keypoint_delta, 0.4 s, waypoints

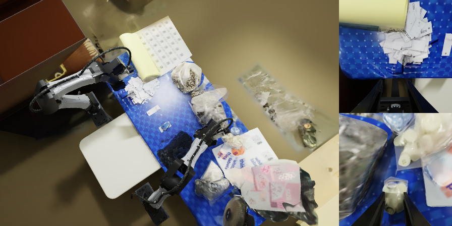R 236 1242 164, 40 91 12, 29 0 -96, 35. L -269 1143 444, 20 97 13, 56 0 -83, 48. Camera 1256, 0 97 24, 100 0 0

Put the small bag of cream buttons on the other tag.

R494473491506495505504498514 L500500500503500496498500504
